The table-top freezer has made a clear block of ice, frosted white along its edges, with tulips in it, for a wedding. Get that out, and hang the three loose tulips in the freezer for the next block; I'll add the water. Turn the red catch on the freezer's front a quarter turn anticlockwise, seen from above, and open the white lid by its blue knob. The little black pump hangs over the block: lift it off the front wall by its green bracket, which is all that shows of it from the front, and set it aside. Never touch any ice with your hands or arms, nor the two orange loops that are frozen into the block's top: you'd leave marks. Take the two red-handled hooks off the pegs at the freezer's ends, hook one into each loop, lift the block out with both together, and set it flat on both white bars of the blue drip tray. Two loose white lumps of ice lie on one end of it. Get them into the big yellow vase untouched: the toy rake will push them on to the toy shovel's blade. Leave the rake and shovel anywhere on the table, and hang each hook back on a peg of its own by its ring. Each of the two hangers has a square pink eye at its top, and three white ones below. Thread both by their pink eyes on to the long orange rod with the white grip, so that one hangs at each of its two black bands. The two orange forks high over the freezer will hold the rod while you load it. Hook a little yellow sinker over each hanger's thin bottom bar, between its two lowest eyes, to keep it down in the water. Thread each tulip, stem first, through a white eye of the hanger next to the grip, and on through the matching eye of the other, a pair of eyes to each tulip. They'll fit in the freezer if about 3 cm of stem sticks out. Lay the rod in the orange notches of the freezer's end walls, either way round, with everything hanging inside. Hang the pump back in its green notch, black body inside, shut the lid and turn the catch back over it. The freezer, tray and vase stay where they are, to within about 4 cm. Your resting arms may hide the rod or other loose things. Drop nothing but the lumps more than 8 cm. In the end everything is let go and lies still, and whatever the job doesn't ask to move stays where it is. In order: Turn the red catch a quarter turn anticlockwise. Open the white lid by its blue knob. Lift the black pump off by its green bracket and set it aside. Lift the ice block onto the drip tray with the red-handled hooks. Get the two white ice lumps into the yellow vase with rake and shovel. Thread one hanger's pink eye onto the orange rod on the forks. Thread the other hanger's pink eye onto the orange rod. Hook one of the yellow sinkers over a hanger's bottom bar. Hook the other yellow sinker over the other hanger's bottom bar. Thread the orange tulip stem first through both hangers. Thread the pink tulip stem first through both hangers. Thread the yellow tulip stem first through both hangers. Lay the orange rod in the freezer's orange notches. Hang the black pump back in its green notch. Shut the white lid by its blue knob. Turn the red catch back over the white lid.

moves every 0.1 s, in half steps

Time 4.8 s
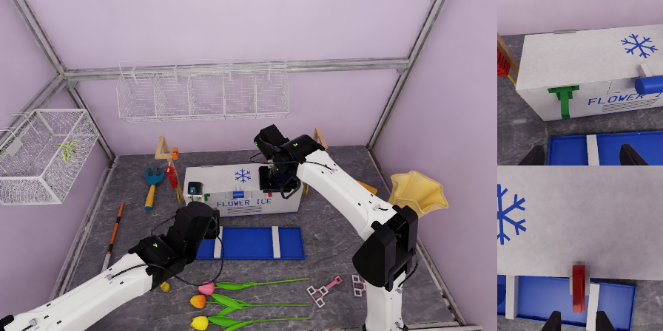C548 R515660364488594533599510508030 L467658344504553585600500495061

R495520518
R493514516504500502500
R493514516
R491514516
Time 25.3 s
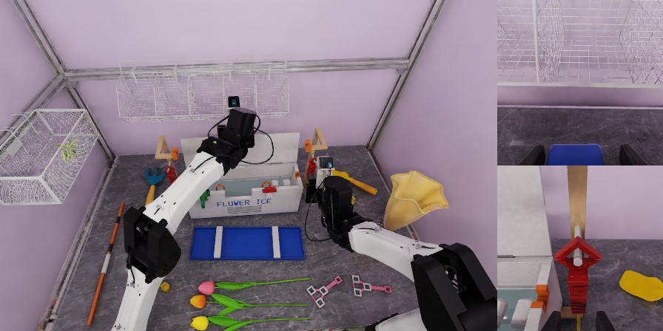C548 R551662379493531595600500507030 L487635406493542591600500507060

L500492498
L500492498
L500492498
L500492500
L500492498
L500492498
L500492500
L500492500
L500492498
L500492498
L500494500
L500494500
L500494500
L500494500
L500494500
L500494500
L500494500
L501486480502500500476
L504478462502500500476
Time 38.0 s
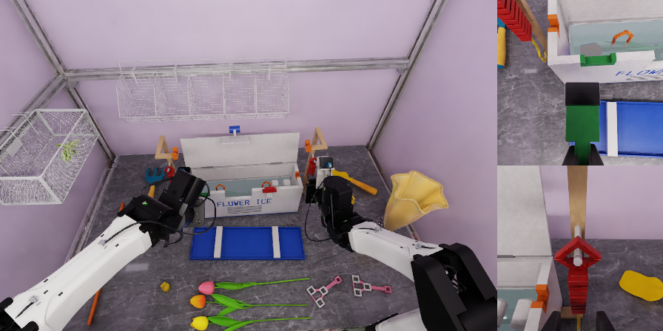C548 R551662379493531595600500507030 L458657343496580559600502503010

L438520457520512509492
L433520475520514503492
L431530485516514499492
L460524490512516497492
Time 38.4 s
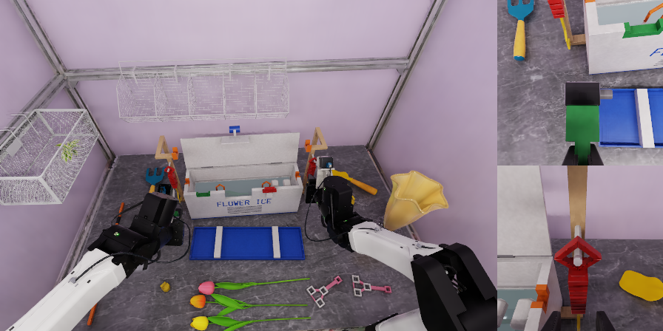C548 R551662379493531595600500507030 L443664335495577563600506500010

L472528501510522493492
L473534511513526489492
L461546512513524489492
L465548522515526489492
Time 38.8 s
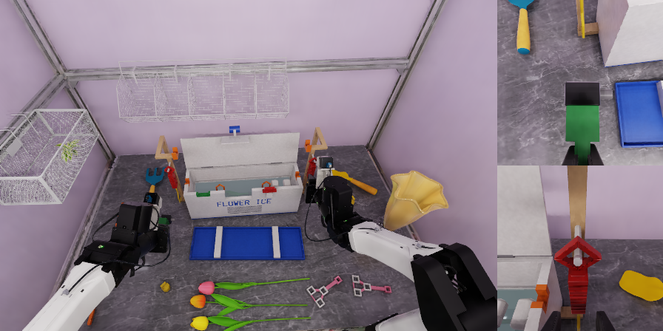C548 R551662379493531595600500507030 L434672334500578563600503496010

L474538539519530489492
L475536553523530489492
L492524546520526491492
L488524539522524493492
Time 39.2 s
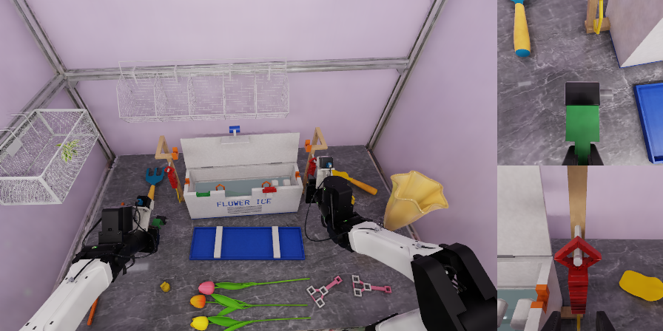C548 R551662379493531595600500507030 L427680339509576565599499488010

L476522537526524493492
L456532538528520493492
L469526528524518495492
L473520523528522497492
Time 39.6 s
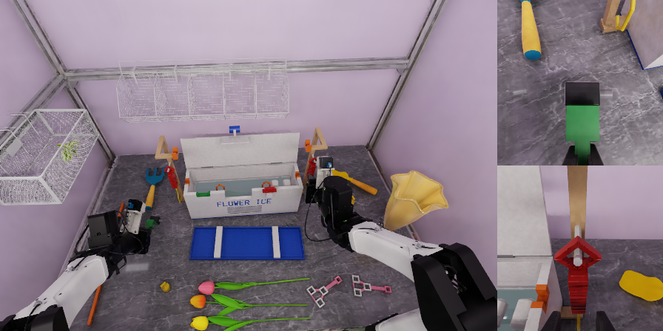C548 R551662379493531595600500507030 L418687343513572568599496485010

L467514518534524500492
L451522514536522500492
L468520508530520499492
L486514507530520501492
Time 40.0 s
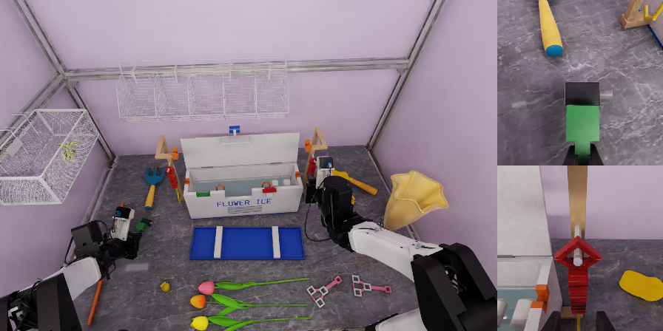C548 R551662379493531595600500507030 L409694343517565574598497481010

L498508508528520503492
L498514504526516503492
L498516500522514501492
L506504500518512501492
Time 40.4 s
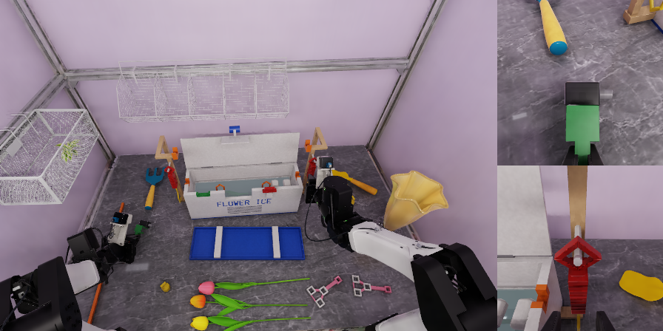C548 R551662379493531595600500507030 L406698344519560577597499477010

L512500503516510501492
L516498503514510501492
L516510499510508500492
L516514495506508498492
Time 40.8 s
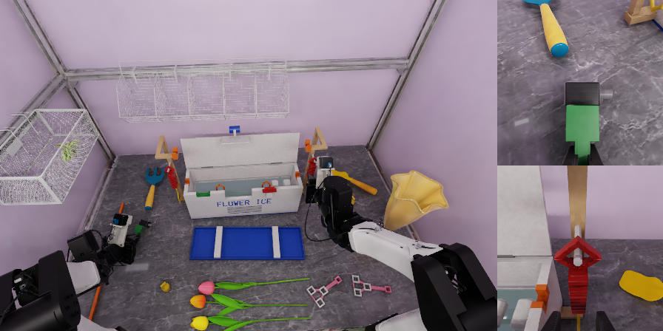C548 R551662379493531595600500507030 L405699344520558579597501475010

L516512497506506498492
L516508497506506498492
L516508495508506498492
L516506495506506498492
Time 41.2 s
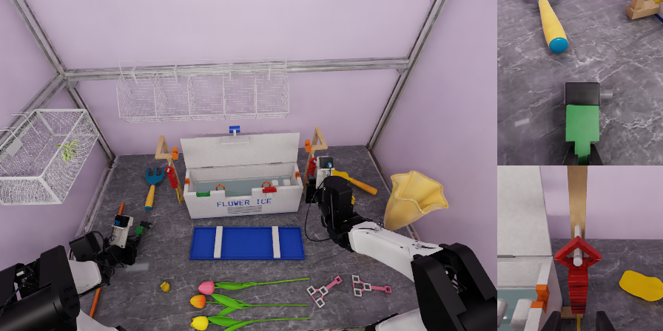C548 R551662379493531595600500507030 L405701345520558579597501475010

L518502495506506498492
L516498495506506498492
L516498493504506498492
L518500493504506496492
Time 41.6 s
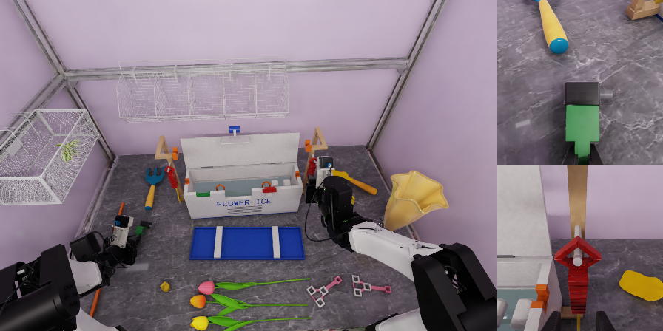C548 R551662379493531595600500507030 L405702345519557580597502475010

L518500493504506496492
L516500493504504496492
L510498499
L506496500
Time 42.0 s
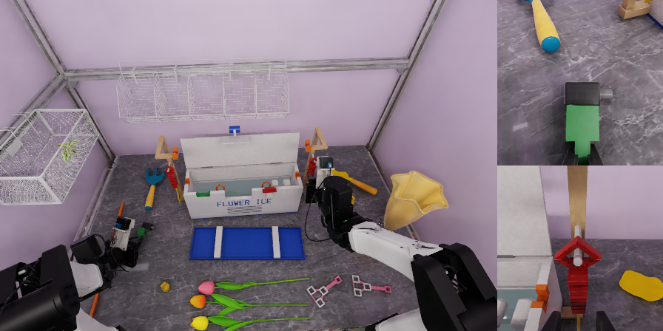C548 R551662379493531595600500507030 L407702344522556580596501473010

L504496502
hold
hold
hold
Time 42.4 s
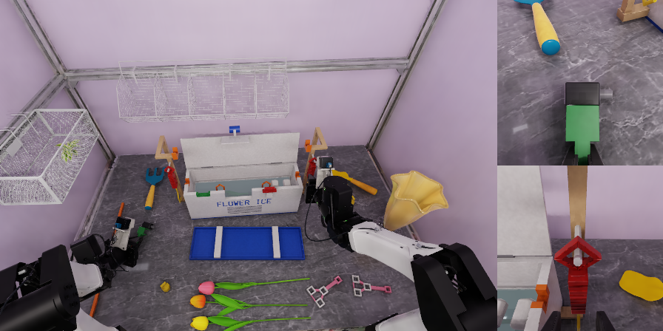C548 R551662379493531595600500507030 L407701344522555581596501473010

hold
L500500500498500500523
L500500498498500500523
L500500500498500500518
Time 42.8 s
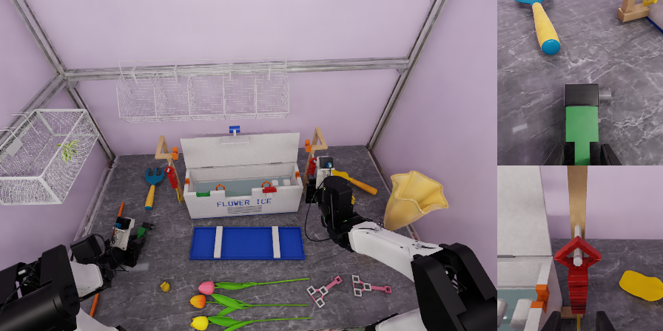C548 R551662379493531595600500507030 L407701344522555581596501473031

L498500498
L500500498
L498500500
hold
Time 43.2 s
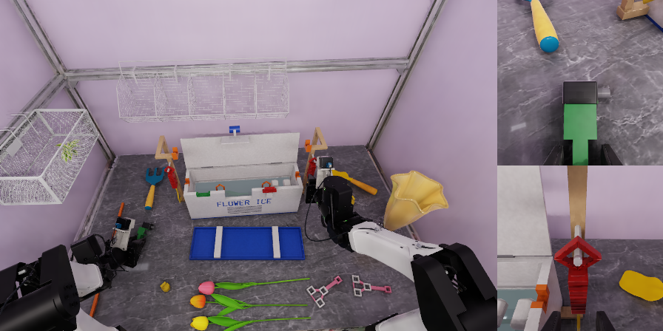C548 R551662379493531595600500507030 L407702344522556580596500473031

L498496502
L494484492
L491472480
L482450465504500504500
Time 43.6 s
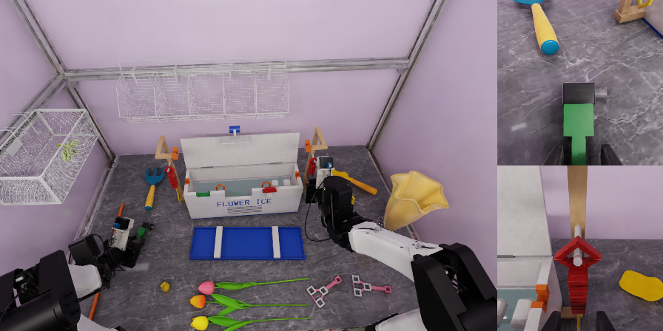C548 R551662379493531595600500507030 L407699342522555581596501473031

L472440451504498504500
L458434460508490506500
L449432477512486507500
L454432508514480507500
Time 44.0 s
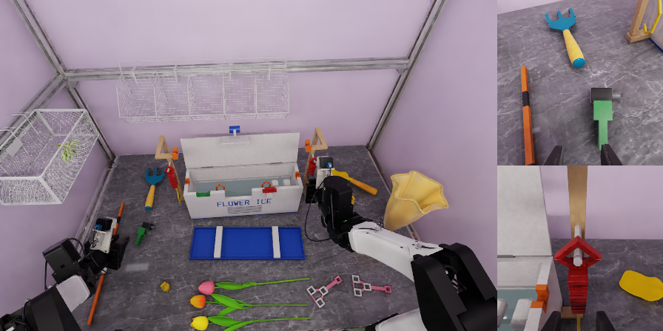C548 R551662379493531595600500507030 L399686338513550586598508480031

L456424532516474509500
L489416558518470503500
L512410577520466499500
L540410584522464491500
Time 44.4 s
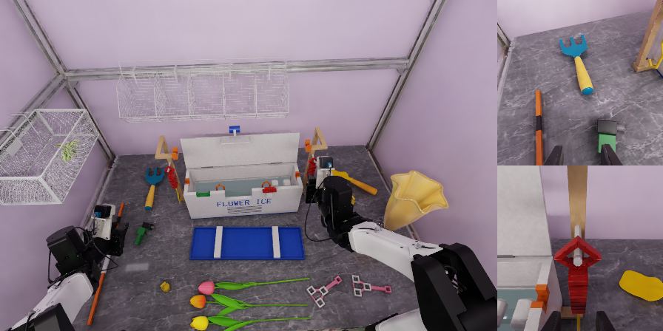C548 R551662379493531595600500507030 L403676345507544590599510488031

L544408582525460485500
L539420570525460485500
L533430560523462487500
L527438551521466489500
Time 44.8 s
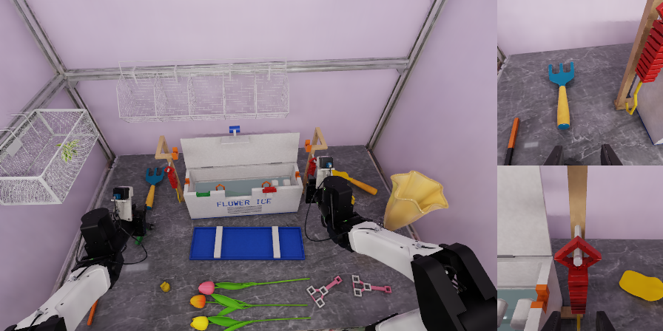C548 R551662379493531595600500507030 L416667355502538593600504497031

L534450548516470493500
L540458546514474495500
L546468544510478495500
L522474533508480496500
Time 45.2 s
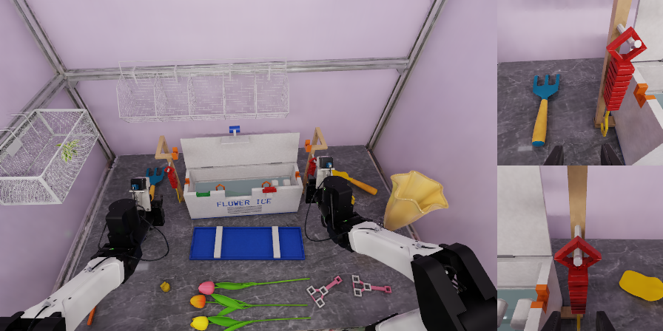C548 R551662379493531595600500507030 L428663360500535594600501500031

L519476529510480499500
L519478525508482498500
L525482525508484498500
L527480525508486498500
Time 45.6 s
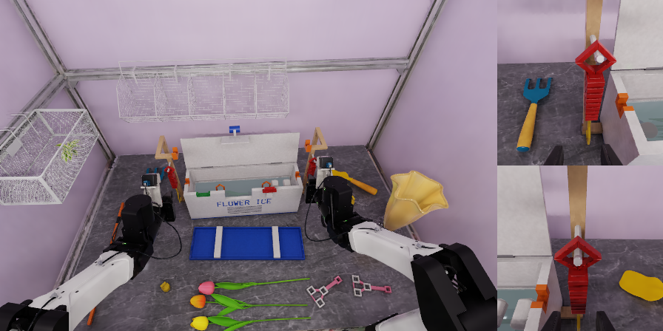C548 R551662379493531595600500507030 L435662363498534594600500502031

L517480523508486498500
L505482520508486500500
L495486522508486500500
L491490526508488500500
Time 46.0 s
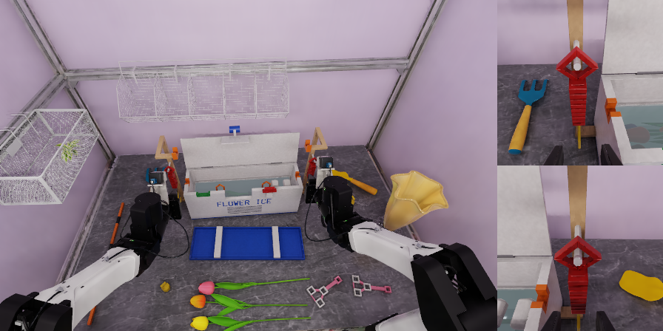C548 R551662379493531595600500507030 L438662364497534594600500504031

L491490530508488500500
L492488532508490498500
L492484534510492499500
L492482532510492499500
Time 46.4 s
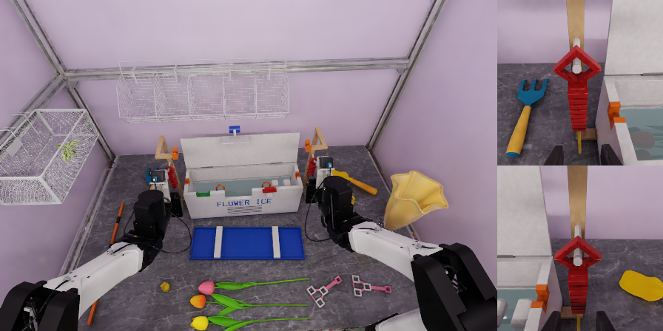C548 R551662379493531595600500507030 L438664367495535594600500505031

L493482526510492499500
L493482520510492499500
L491482516510492499500
L491484516510492499500
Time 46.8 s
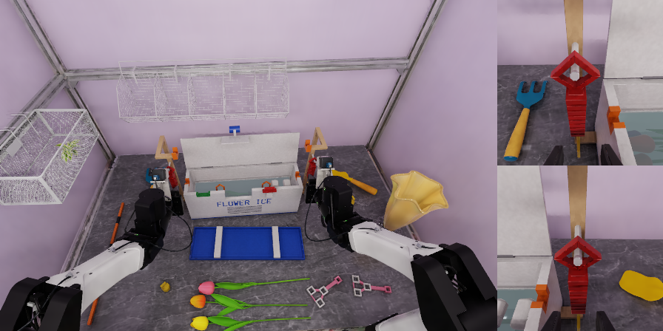C548 R551662379493531595600500507030 L438663368495534594600500505031

L489484515508492500500
L491486514508492500500
L491488512506494500500
L494488508506496500500
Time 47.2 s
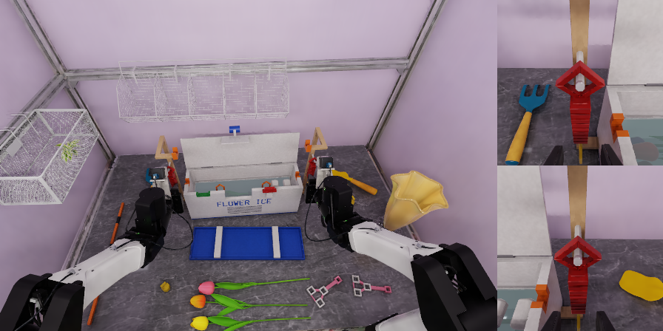C548 R551662379493531595600500507030 L437662369493532594600500507031

L496492504
L498496502
hold
hold
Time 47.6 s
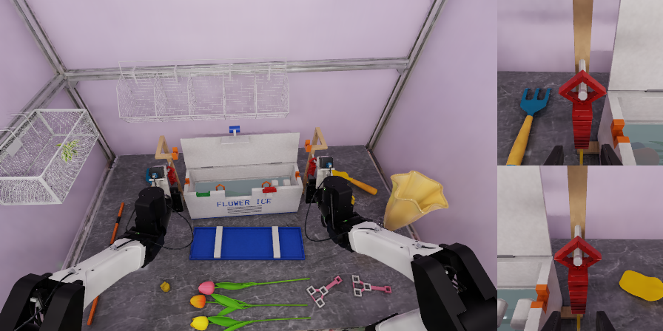C548 R551662379493531595600500507030 L437661369492530595600500508031

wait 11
R500502508 L502504508
R497504516 L499506516
R497508528500498500500 L499510526
R496502536 L497508530
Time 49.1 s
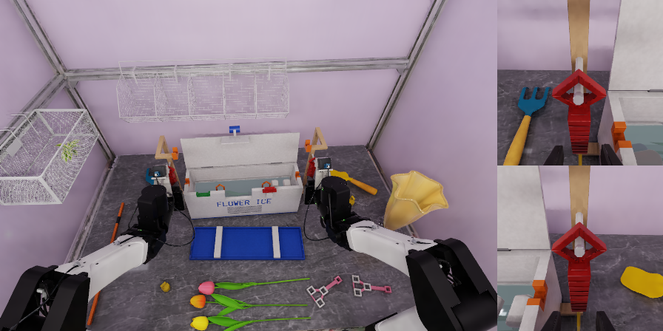C548 R551666380493534594600499508030 L437663372492532594600500508031

R496490540 L495504530
R494478532508498500500 L493496524
R495478528508498500500 L493492520
R497480526506498500500 L493492518
